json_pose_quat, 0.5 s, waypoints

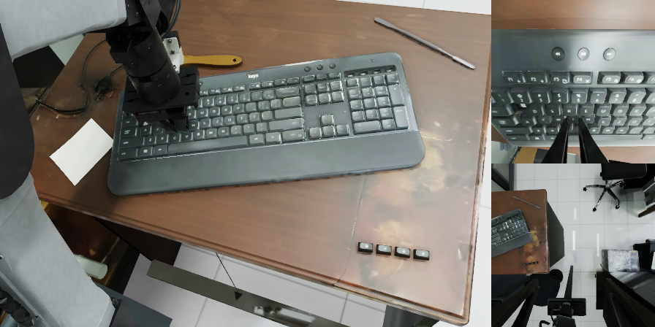R 275 -270 299, 46 1 -89, 0 -100 -2, 93. L 327 306 32, -2 0 -100, 38 -93 -1, 15. Camera 57 -1 550, 39 31 -87, 35 -92 -17
{"right": {"position": [0.275, -0.270, 0.299], "rotation": [0.008, -0.971, 0.002, -0.237], "gripper": 0.093}, "left": {"position": [0.327, 0.306, 0.032], "rotation": [0.004, -0.981, -0.192, 0.009], "gripper": 0.015}}

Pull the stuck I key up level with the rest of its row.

{"right": {"position": [0.275, -0.270, 0.300]}, "left": {"position": [0.329, 0.306, 0.040], "rotation": [0.001, -0.981, -0.192, 0.012], "gripper": 0.004}}
